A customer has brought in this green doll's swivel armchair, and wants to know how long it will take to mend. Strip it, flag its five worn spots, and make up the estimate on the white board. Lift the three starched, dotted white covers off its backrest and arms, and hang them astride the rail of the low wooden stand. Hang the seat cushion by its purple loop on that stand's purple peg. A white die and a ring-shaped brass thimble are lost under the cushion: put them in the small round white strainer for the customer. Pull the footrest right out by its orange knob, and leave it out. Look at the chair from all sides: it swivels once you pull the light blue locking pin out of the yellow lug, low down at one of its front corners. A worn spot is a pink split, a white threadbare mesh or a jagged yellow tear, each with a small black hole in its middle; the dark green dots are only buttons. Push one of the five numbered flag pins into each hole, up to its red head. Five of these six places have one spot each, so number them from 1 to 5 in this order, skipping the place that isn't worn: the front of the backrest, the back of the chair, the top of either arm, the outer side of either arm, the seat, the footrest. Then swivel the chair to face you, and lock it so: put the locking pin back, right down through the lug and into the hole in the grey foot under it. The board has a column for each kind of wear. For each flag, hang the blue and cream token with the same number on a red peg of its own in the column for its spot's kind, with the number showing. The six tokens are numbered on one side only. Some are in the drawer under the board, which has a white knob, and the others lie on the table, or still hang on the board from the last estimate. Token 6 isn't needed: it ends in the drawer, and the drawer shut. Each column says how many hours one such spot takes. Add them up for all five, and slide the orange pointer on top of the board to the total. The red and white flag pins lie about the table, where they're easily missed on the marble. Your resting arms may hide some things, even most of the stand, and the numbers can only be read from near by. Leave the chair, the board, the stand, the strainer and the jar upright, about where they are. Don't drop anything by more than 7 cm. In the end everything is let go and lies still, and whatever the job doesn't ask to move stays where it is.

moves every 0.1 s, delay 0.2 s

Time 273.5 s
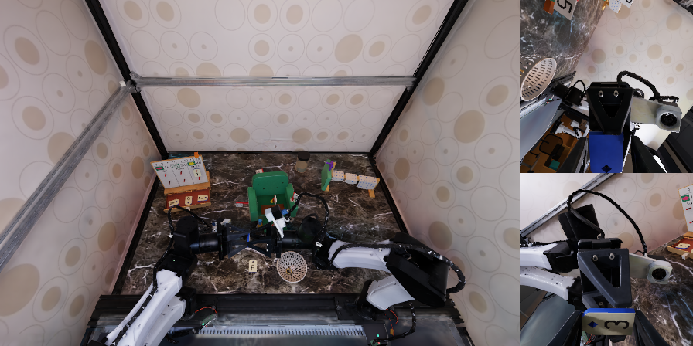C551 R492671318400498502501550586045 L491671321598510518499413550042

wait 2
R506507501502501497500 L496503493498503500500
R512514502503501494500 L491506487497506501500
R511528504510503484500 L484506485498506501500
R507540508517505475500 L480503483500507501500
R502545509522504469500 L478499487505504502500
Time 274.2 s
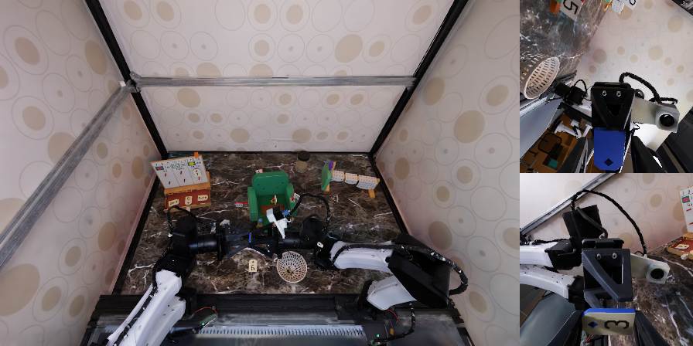C551 R494672318400501502502547588045 L488673320598511518500415553042

R498545510525503467500 L478498490509502502500
R498542511527500465500 L478501498516498508500
R499542507528496463500 L477504505521495513500
R500543507529492461500 L474503513527494520500
R501546506528488459500 L469502518531492525500
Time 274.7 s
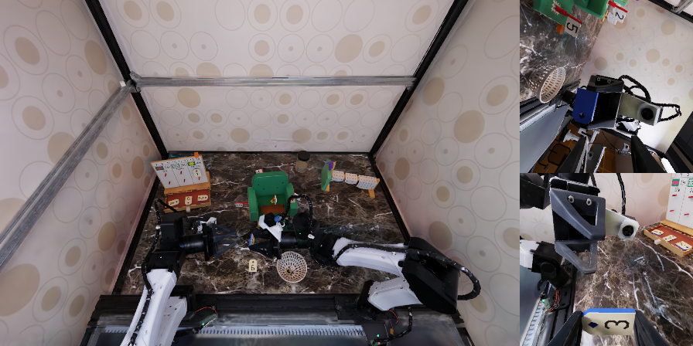C551 R494683322405531509514515598045 L478671322595516526504408539042

R503551505526484457500 L466502522532492530500
R506551504525481456500 L465502523531493533500
R508548502523478457500 L464502524529495536500
R509544501522475458500 L463502526528496538500
R510543500519472458500 L461502526525498541500
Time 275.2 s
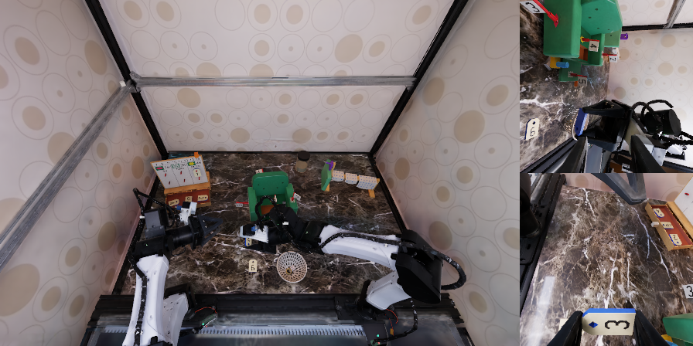C551 R490691327424564510495478597045 L465668332581532548535406505042

R511541499517470458500 L460502526523499542500
R513540498515468459500 L459501526520501544500
R516539497513466459500 L459501525518502545500
R518538496510464459500 L459502524514504546500
R518536496508463459500 L458500523512505546500
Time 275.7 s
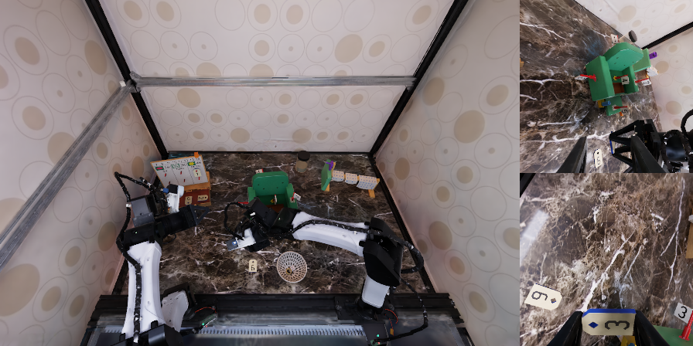C551 R487700331451587508451466580045 L450667343558552562575436483042

R519534495505463460500 L460500523508507545500
R521532494503463460500 L462500522505509543500
R517531495501466465500 L469501518502509536500
R513530496500468468500 L476500515500509530500
R510537496499477476500 L485501509499507520500
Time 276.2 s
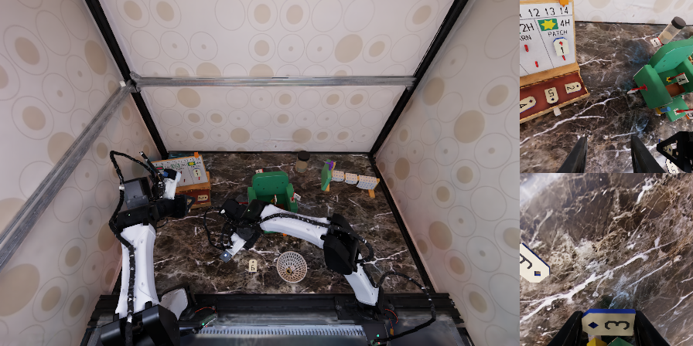C551 R482707334481598506415481548045 L435665354531567567595484472042

R508544495499485483500 L492501506499505513500
R515541492497492486500 L497502502499503506500
R516534491497496488500 L501502500499503502500
R516526491497498489500 L502501500
R518523490497498489500 L502501500
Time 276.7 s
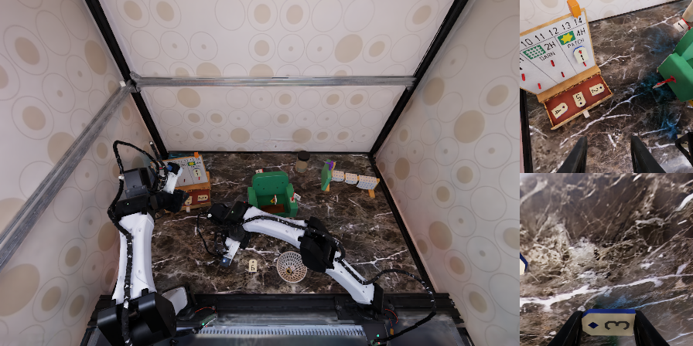C551 R478716336491599505406490532045 L431664357523571566595500468042

R517521490497498489500 L502501500
R517520490497498489500 L502501500
R515517491497499490500 L502501499
R515517491497499490500 L502500499
R515517491497498490500 L502500499
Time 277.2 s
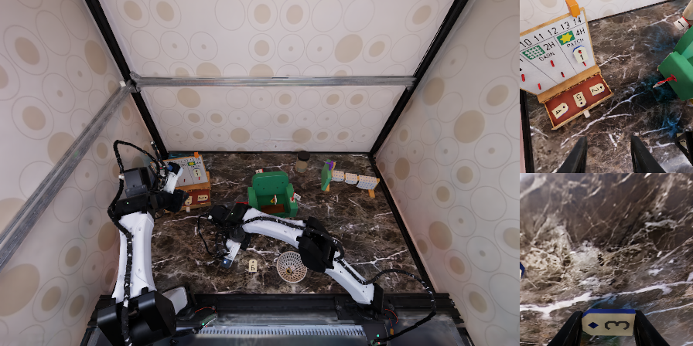C551 R479718336492600505406491532045 L431664357523572565594500467042

R515515492497499491500
R513510493497499492500
R509504496498499495500
R505500498
R502499500
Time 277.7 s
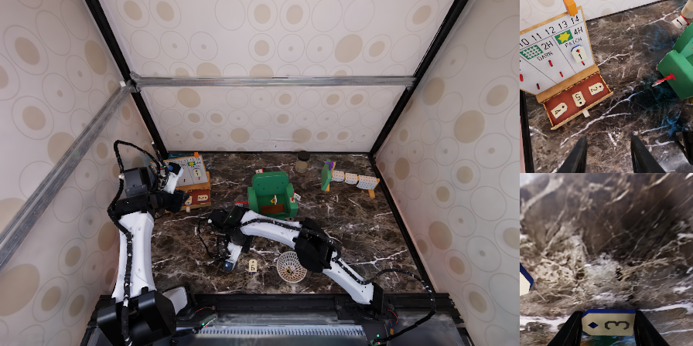C551 R482722334500600503405499531045 L432664357524572565594500466042

hold
R499498501
R499498501
R498499501
R498499501
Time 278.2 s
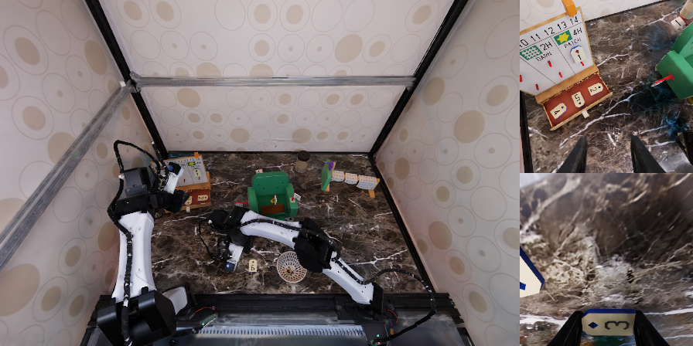C551 R483722333502600502405501531045 L432664357524572565594499466042

R498499501
R498499501
R498499501
R498499501
R498499501
R498499501
R498499501
R498499501
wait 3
R500500500500501500514
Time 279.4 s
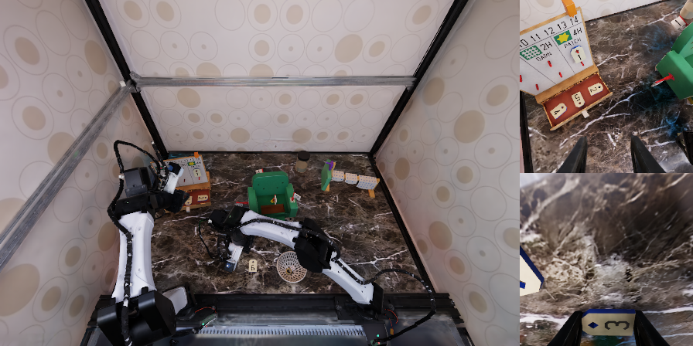C551 R483722334501600502405500530045 L432664357524572565594499466042

R500500500500501500510
R500500500500501500506
hold
hold
hold
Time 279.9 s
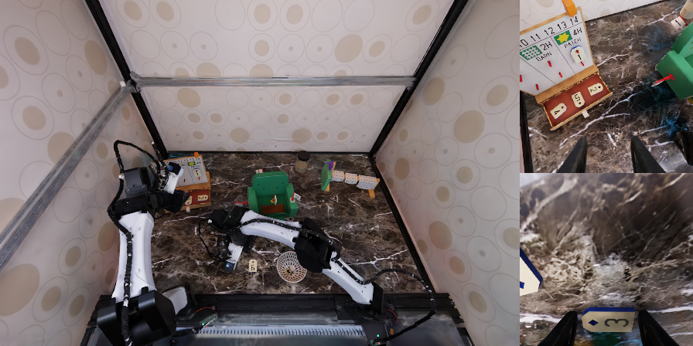C551 R483722334501600502405500531055 L432664357524572565594499466042

R503496498499501499500 L500500500499499500510
R506492497499501497500 L500500500499499500510
R505477498499504500500 L500501500499500501505
R504465499499508503500 L500501499499501502500
R512461501499517508500 L505507494497506505500
R520456502498525513500 L510514490495511509500
R534448501497533517500 L523528483492522514500
